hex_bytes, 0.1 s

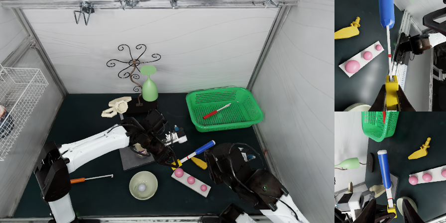R 150 631 322, -22 66 71, 30 74 -60, 41. L 29 686 324, 68 66 -32, 26 -63 -74, 16. Camera 878, 0 76 65, 100 0 0

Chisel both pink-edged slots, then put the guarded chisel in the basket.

80F81B7F27E37E48179057DD8088247BA7E1825FFF
